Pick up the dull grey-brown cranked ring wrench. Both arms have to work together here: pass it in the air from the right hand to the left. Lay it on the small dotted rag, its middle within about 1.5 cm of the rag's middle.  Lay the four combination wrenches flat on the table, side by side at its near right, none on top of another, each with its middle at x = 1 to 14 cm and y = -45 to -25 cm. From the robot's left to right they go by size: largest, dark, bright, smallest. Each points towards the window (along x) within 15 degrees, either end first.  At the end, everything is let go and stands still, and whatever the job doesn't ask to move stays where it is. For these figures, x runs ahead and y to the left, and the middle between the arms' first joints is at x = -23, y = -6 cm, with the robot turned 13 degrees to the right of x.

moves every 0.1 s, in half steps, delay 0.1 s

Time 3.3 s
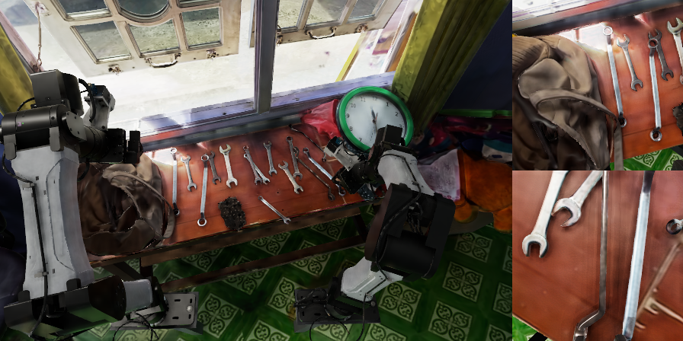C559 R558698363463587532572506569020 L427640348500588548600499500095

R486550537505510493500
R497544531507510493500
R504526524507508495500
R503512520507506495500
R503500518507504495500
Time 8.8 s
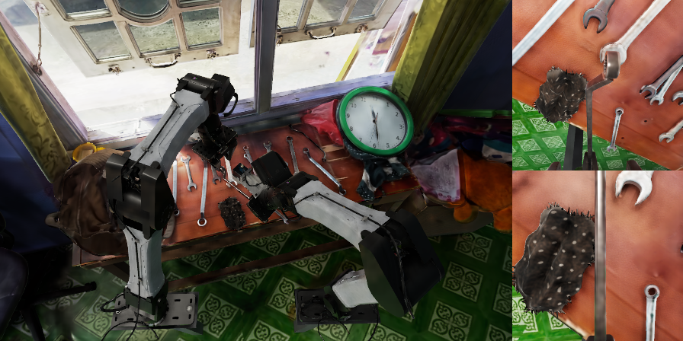C559 R501697343464589528564502576006 L480677361513599490564499577040

R495482509507500503495 L497500494
R495484507
R497490505
hold
hold
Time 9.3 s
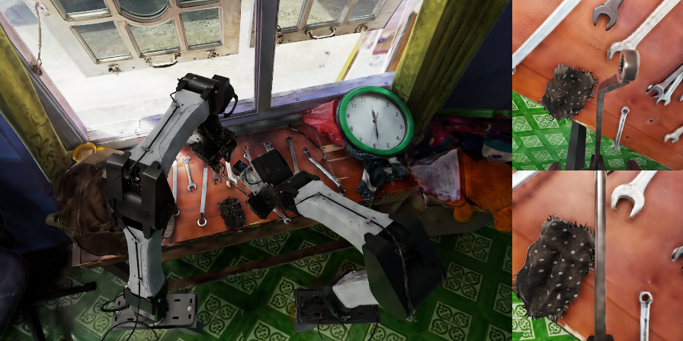C559 R500695344463588530564501576006 L480677360513598488563501578040

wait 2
L506518497
L511536494
L515558492
L517564493
L514558502508500497500
L511550508511500494500
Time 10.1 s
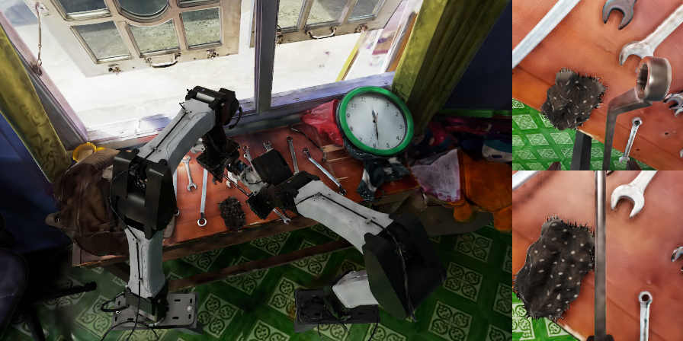C559 R500695344463588530564501576006 L482688357510598483564506577040

L510540511511500494500
L508534511511500494500
L508518511511500494500
L507506509510500496500
L505498505508500497500
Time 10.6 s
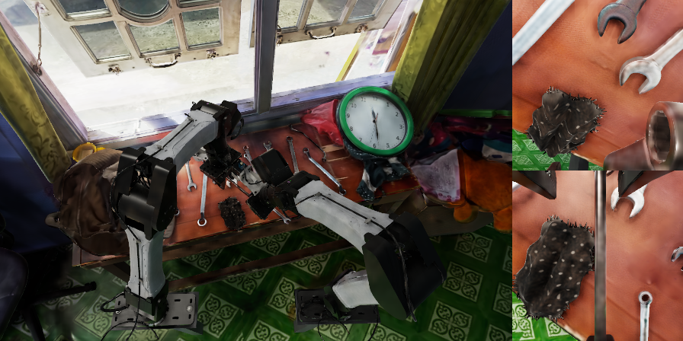C559 R500695344463588530564501576006 L482695358511598485564504577040

L505494503508500497500
L502494502506500497460
L502494500506500497460
L500492498504500497484
L500492498504498499495
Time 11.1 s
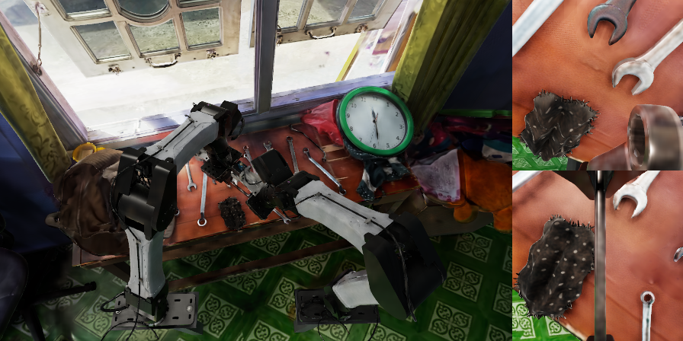C559 R500695343463588529564501577006 L483696358512598487564502577006

L500490500504498499495
L500492500502500500495
L500494500
L502494500
L500496500
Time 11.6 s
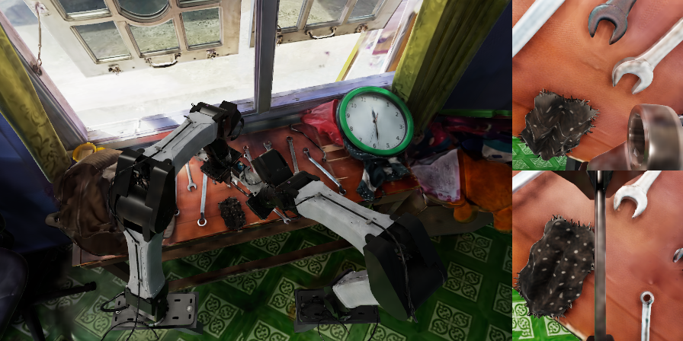C559 R500694344462587530563501577006 L483695358512599488564501577006

L500496500
L500496500
L500496500
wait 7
R502504498
R502504498
R502504498
R502504498
R502504498
R502504498
R502504498
R502504498
R502504498
R504504499
R504504499
R502504498
R502504498498500498523
R502504498498500498523
R502502500500498498517
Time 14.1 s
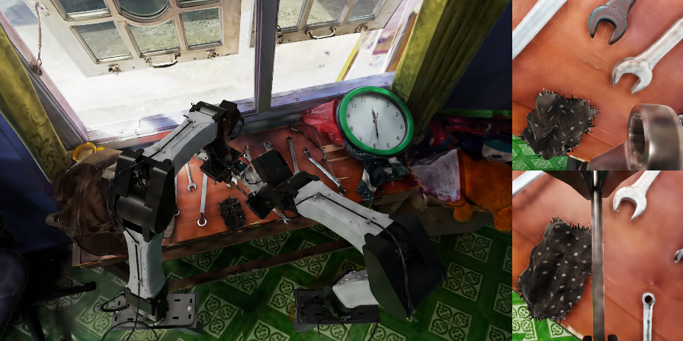C559 R500696344464588530566502575027 L483694357513598487564502577006

R498492498504492501500 L497504505
R498488500504492501500 L495506507
R498488498504492501500 L495506507
R501472494504496501500 L495506507
R505458491504500501500 L495506507
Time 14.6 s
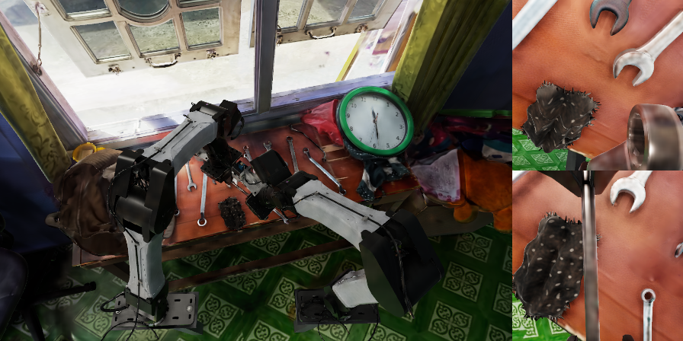C559 R501696343464589529566501575028 L483694357514598487564501577006

R519424493503508504500 L497506507
R530398499502516502500 L497506505
R549388531498532500500 L486514488
R570394556493544497500 L476524474
R583414578487552492500 L464538455
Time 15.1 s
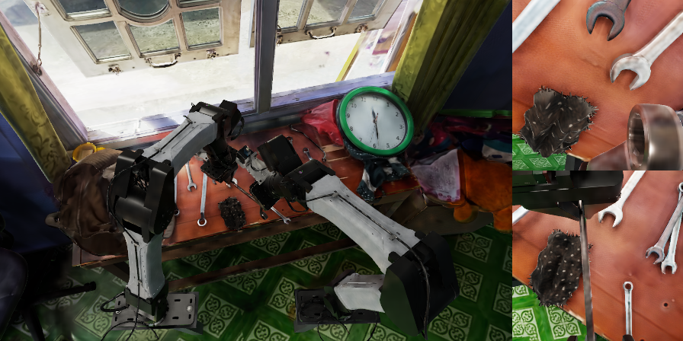C559 R505675348464585538573501568028 L482696356513598488564501577006

R586434583482552491500 L458544454
R585444586480550489500 L467550471
R584444584480550491500 L478554487
R577446577483546493500 L492552501506502497495
R572452568483542495500 L497552505
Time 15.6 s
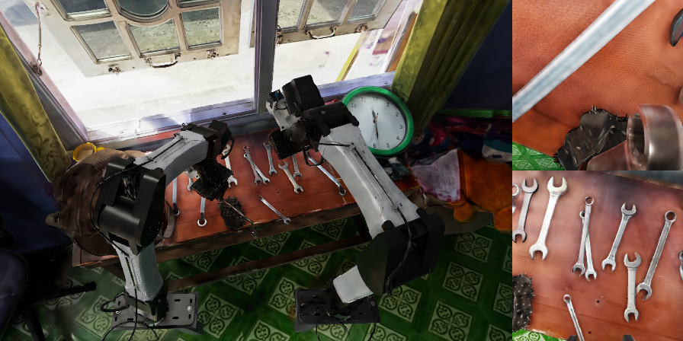C559 R521656370479588543591501541028 L476705348512598487563503577006

R556472544483532495500 L497536507
R543488526483526495500 L497524507
R525506504485516494500 L496518503
R516512497487510496500 L493516497
R510516496489508498500 L493516493
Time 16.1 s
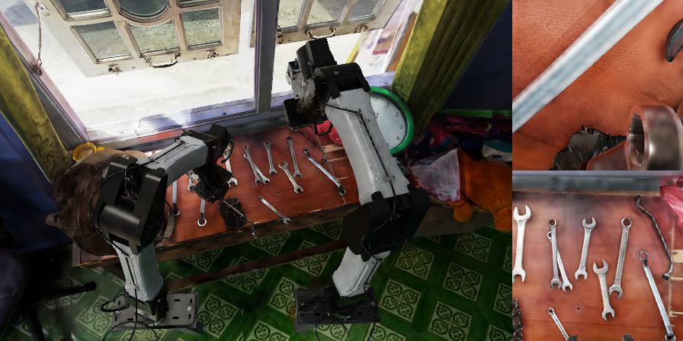C559 R527650377487590541596501528028 L477707350514599491563498577006

R508514501493506497500 L493516493494502501495
R507512505496506499500 L497514492
R507512507496506499500 L499512494
R505512505 L499508496
R503508506 L500504498
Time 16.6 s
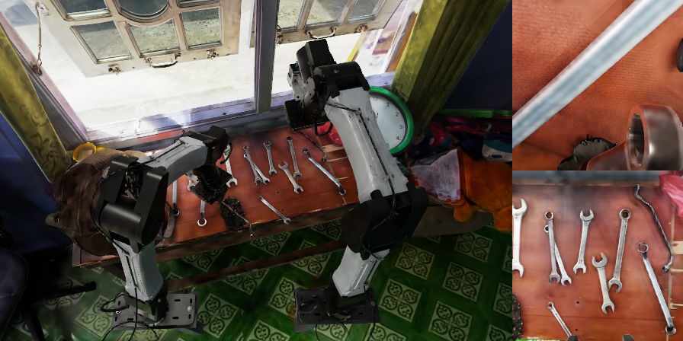C559 R528652377488591539597502526028 L476709349513599489564500577006

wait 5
L500502500
L500502500
L500504500
L502506500
L502508500
L502508500
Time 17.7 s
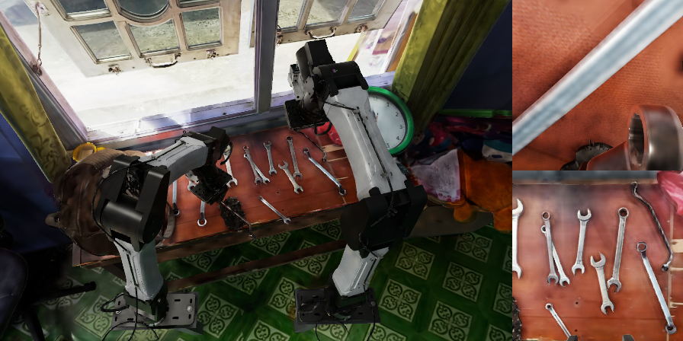C559 R528652377489592539597502525028 L476710349513598488564501577006

L500508498
L502508500
L502508500
L502508500
L502508500
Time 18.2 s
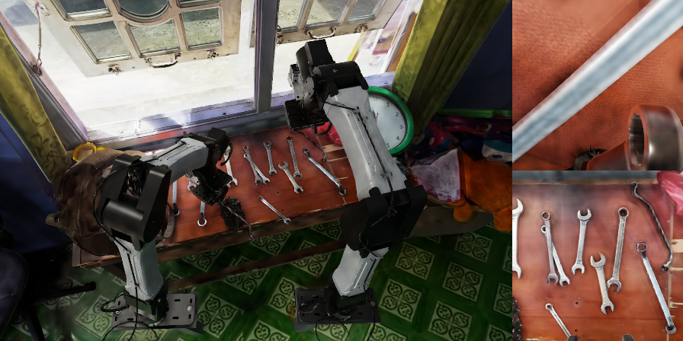C559 R528652377489592539597502525028 L476711349513598488564501577006

L502508500
L502510500
L502510500
L502510500
L500510500
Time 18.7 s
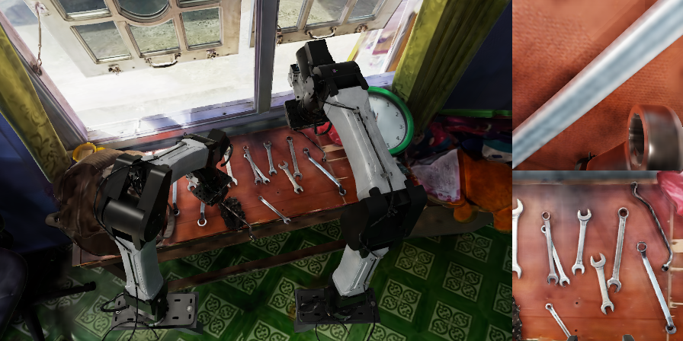C559 R528652377489592539597502525028 L476712349513598488564501577006

L500510500500500500519
L500508500500500500519
L500508500500500502514
L500506500
L500504500
